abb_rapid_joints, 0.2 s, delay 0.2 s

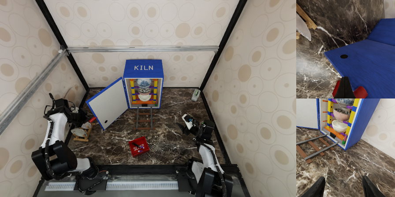R joints -19 52 17 8 -51 -37, 280 -262 163, 78 56 -27, 62 -75 24, 60. L joints 25 77 65 -61 32 -28, 289 344 191, 46 -38 -81, 60 -53 59, 0. Camera -145 -36 907, 64 0 -77, -1 -100 0
T_ROB_R: MoveAbsJ [-19.3,51.7,16.6,7.8,-51.3,-37.5], vmax, fine, tool0;
T_ROB_R: g_MoveTo 59.7;
T_ROB_L: MoveAbsJ [24.8,76.8,65.1,-60.7,32.4,-28.4], vmax, fine, tool0;
T_ROB_L: g_MoveTo 0.0;

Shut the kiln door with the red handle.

T_ROB_R: MoveAbsJ [-19.3,51.7,16.6,7.7,-51.3,-37.5], vmax, fine, tool0;
T_ROB_R: g_MoveTo 60.4;
T_ROB_L: MoveAbsJ [15.0,61.9,55.0,-61.7,28.3,-39.3], vmax, fine, tool0;
